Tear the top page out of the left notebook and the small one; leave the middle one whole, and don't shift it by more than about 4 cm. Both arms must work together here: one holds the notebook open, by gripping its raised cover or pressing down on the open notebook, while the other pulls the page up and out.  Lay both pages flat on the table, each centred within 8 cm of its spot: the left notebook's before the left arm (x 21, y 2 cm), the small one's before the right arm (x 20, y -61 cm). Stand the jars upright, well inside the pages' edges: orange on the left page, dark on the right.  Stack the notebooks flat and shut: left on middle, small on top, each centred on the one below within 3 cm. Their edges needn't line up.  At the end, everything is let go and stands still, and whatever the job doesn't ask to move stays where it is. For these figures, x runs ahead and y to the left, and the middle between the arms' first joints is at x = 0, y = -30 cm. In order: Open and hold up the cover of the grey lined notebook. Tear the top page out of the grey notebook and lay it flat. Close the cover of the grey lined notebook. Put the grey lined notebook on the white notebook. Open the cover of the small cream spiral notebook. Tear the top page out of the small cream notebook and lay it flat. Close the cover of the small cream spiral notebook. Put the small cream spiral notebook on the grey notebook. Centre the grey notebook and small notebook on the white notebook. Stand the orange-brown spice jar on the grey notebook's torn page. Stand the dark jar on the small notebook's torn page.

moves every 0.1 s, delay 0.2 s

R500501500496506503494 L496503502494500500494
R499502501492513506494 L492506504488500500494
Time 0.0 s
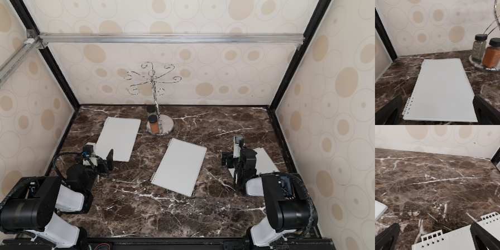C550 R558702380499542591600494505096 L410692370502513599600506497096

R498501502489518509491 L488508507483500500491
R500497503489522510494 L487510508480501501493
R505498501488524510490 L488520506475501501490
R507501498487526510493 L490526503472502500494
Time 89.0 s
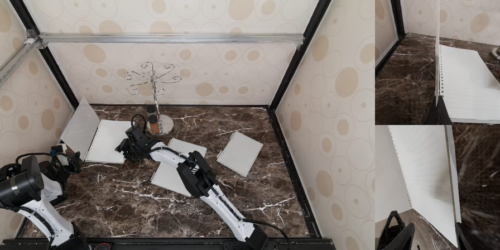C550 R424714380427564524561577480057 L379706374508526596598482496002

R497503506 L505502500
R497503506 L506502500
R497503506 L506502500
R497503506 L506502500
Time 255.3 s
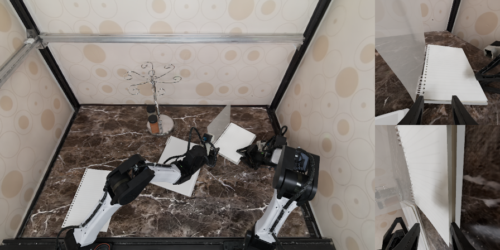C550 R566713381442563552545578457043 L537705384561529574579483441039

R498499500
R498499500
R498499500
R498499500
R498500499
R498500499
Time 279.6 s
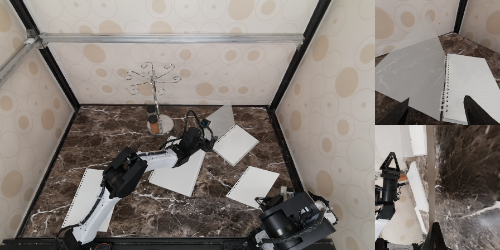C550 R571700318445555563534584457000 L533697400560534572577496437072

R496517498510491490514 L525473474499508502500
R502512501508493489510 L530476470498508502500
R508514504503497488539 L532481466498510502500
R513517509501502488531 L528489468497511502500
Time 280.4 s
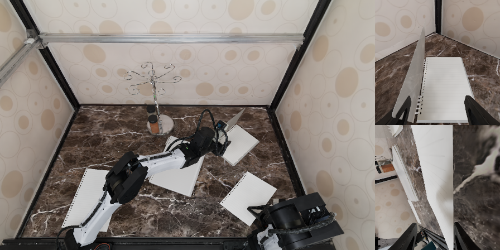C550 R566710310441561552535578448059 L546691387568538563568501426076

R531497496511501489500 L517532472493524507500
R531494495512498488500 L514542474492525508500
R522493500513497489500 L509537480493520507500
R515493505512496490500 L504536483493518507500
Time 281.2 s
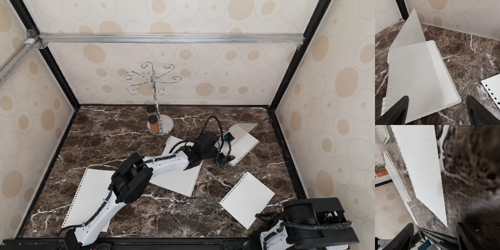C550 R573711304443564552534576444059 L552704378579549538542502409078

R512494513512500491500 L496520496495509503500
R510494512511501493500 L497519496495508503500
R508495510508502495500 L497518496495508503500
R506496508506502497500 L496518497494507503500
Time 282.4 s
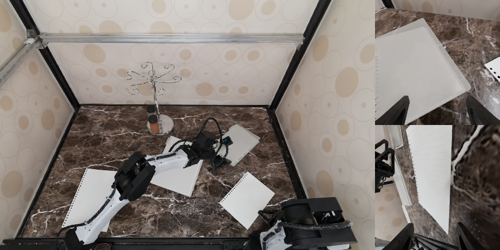C550 R576710307448562559541579453059 L551712378579554529533503405078

L498507497496503501500
L498506498497502501500
L499503498
hold
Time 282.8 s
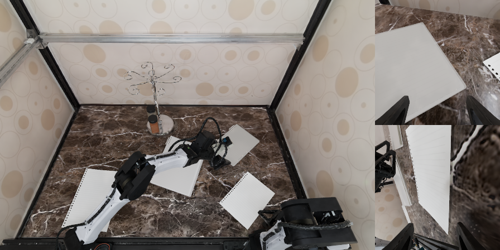C550 R576710307449562559540578453059 L550714377580555525530499405079

L501498500
L501498501
hold
hold
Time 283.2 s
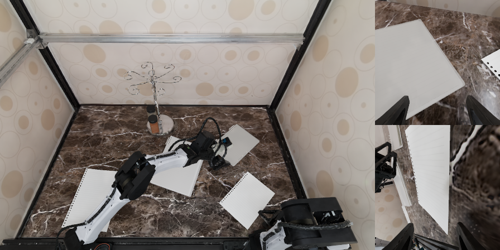C550 R576710307449562559540578453059 L550714377580556524529499404079

hold
R500484503 L487480495
R502467506 L475460490
R499455513 L457447486
R493450519499502503500 L449425488503500496500
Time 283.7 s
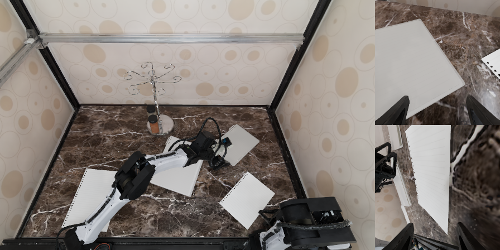C550 R578707308451565558545576453059 L547716375578559522529497404079

R487463516500503507500 L464430494505500494500
R486471517499505508500 L468447495505501494500
R487477518499506508500 L469470491502501496500
R489477522498505504500 L460485485
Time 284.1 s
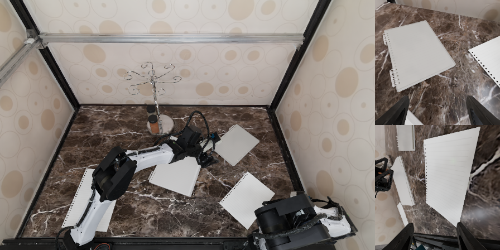C550 R578696312452568556549573453059 L534697374579555525531499405079

R494480519500506503500 L467482490
R493487522499507501500 L468469493504501496500
R492495526498507500500 L467464492505502495500
R490498532497505497500 L460466488504502496500
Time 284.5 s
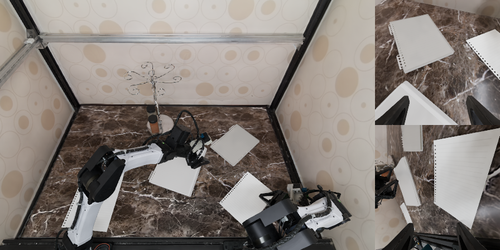C550 R574691317453570554549571450059 L522698371578559523531496405079

R496500528499507498500 L468469491504502496500
R499504528498509498494 L468472491503502497500
R499507530497509497494 L466475488502502498500
R496508533497508494500 L458478484
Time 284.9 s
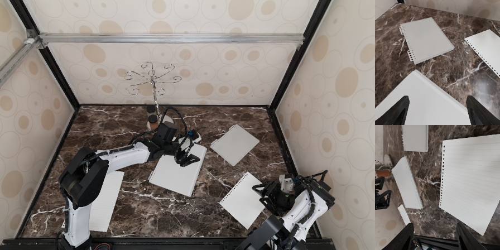C550 R570690325456574551553567448057 L511692370579556525531498405079

R500507527498508494500 L465480486
R503508528498509493500 L466479486
R503509530497509493500 L464482484
R500509534497507491500 L457484482500501499500
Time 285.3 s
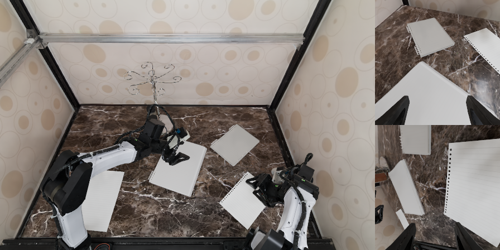C550 R565692332459578547555563445054 L500687369579555526532498405079

R503508529498507493500 L465485484
R505506532499508491495 L466484485501499499500
R504504536500508490495 L465486485500498499500
R500502541500506489500 L457488485499495500500
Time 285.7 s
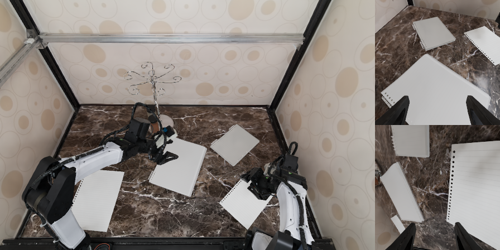C550 R562695338464583542558555440052 L488683367579555527533499406079

R504499536502506491500 L465489487499496499500
R505499537503507491500 L465490488500494499500
R503500538502507490500 L463492488499492499500
R498501541501505489500 L456494489498489500500
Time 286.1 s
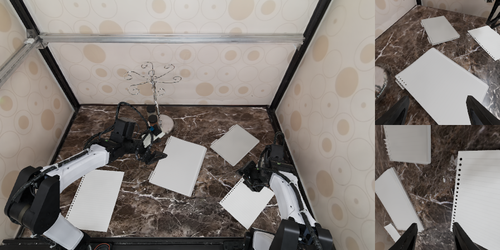C550 R559697345471588538561548437049 L476680366577555533540499408079

R501499536503505491500 L466492490499491500500
R501500538503506491494 L466493492499489500500
R499501541502506490494 L463497492498486500500
R496502543501505490500 L460500493497484501500
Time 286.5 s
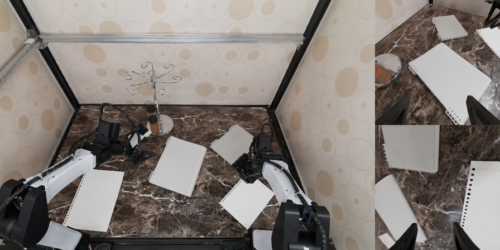C550 R556699352477591534564541435047 L465678365573554541549499413079

R495503547501505489500 L458499496498481501494
R495503548500505488500 L458499498498478501494
R496503541500505489500 L464502498498481501500
R495505539499505489495 L463502499498479501500
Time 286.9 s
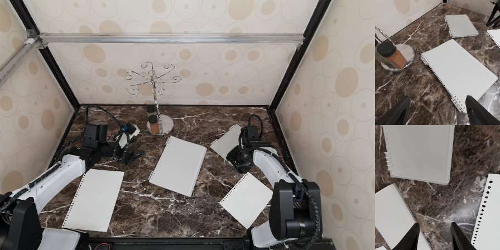C550 R551701364486594531567532433044 L452677365565555552563499422073

R495507538497505488495 L461502501498478500500
R497507535498505489500 L466502500498480500500
R495509535497505488500 L463500501499479500500
R496509534496505488500 L461499501499478501500
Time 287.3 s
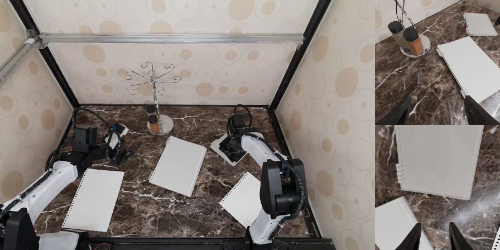C550 R546702377494596528569524432039 L441678366553557562577498436073

R497508532496504489500 L465500500500480501500
R496510532496504489495 L464500500500479501494
R498510526495504488495 L466501499499480500494
R497510527495504488500 L465501500500480500500
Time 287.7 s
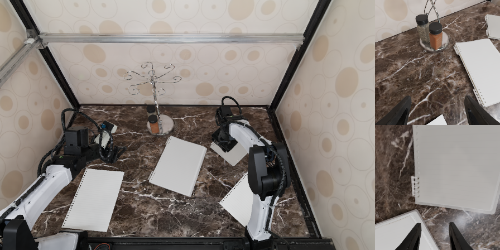C550 R542704387503597524570516430037 L432677367541558570587499450071

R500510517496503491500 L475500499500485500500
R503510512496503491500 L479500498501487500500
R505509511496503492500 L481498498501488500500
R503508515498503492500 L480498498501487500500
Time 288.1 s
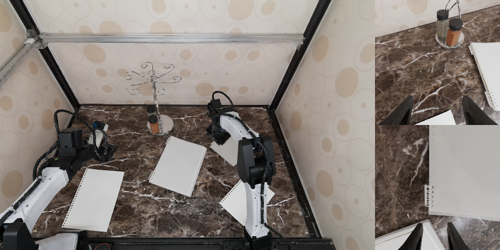C550 R539705394510597520570508429035 L424678368530560574593498463068

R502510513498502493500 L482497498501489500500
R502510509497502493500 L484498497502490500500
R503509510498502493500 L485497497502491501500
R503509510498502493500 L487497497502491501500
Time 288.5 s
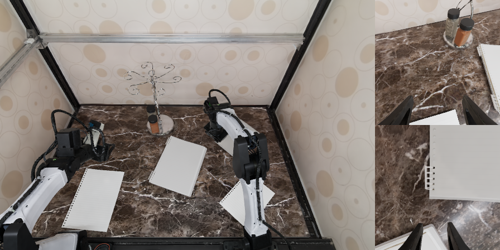C550 R538706398513597518569504428035 L419678369524560576596498471068

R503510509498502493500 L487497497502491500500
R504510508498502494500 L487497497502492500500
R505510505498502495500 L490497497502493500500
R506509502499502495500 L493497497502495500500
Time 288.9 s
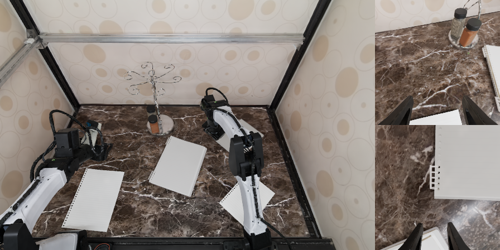C550 R537706401516597517569501428035 L417678369520561577597498476068

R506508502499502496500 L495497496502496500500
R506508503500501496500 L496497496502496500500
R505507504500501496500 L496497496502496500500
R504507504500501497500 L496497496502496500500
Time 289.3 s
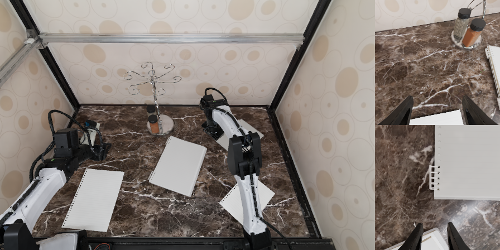C550 R537706400517597515569499427035 L416678369519561577597498477068

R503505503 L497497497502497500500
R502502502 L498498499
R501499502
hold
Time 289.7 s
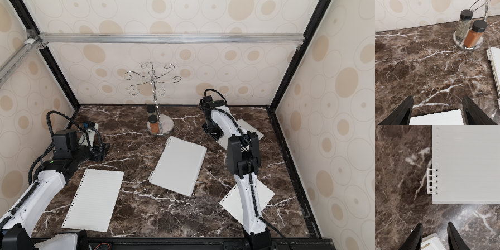C550 R538709401520597515568497427035 L415677368516559579598499481068

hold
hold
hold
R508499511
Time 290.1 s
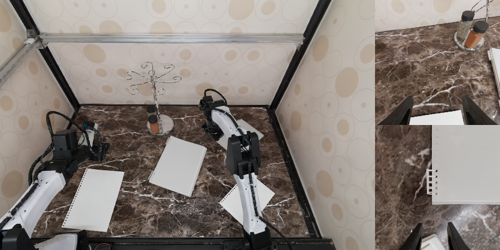C550 R538708401520597515568497427035 L415677368516559579598499481068

R517500521
R522505525
R527511519497499499500
R522513507495498499500
R511516499495497499495
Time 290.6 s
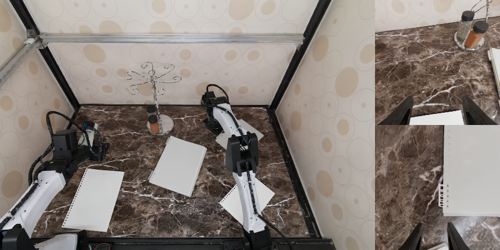C550 R542708411520596520567501425035 L415677368516559579598499481068

R504516496496497500495
R500517496497497500500
R500517497497497500500
R499515498498497500500
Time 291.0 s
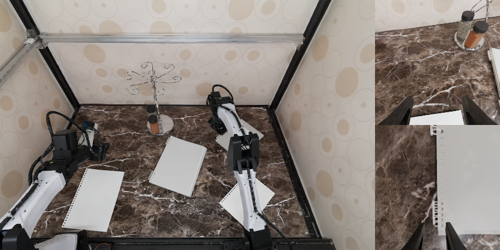C550 R546712411521596517566499425030 L415677368516559579598499481068

R499514499
R500516498498498501500
R500515498
R499514499
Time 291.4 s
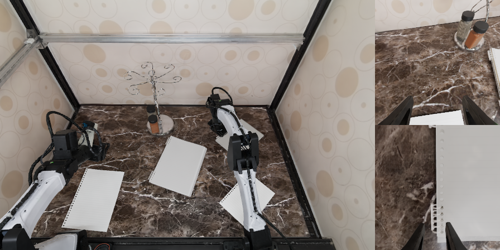C550 R546715411521596516567498425030 L415677368516559579598499481068

R500513498
R499510497
R500508497
R500507497
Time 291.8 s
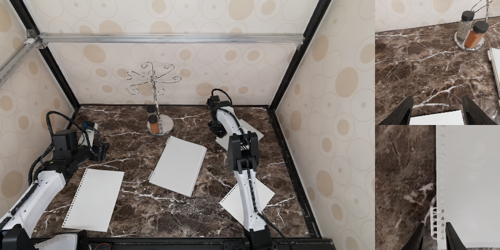C550 R546717411521596517567498425030 L415677368516559579598499481068

R500507497498498501500
R500506497498498501500
R500505497
R499505496
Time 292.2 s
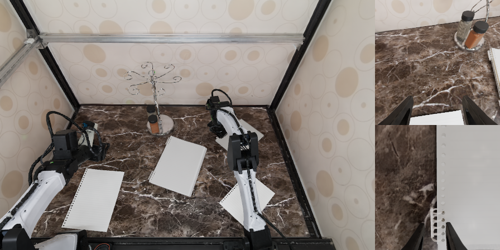C550 R546718411521596517567498426030 L415677368516559579598499481068

R499505496
R498505497
R498505497
R498505497
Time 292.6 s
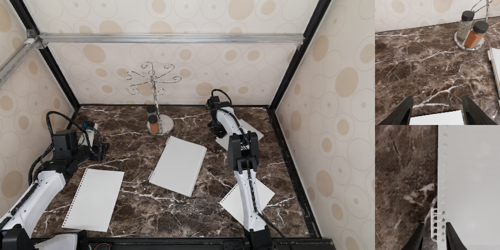C550 R546718411521596517568498427030 L415677368516559579598499481068

R499505497
R499504497
R499504497
R499504497
R499504497499500500470
R500504497499500500470
R497504501500500501488
R497503501
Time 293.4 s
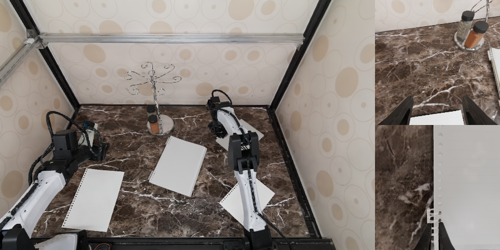C550 R547718410521596516568497427005 L415677368516559579598499481068

R498503501
R498503501
R498503501
R498503501
R498503501
R498503501
R498502501
R498502501
R498503500
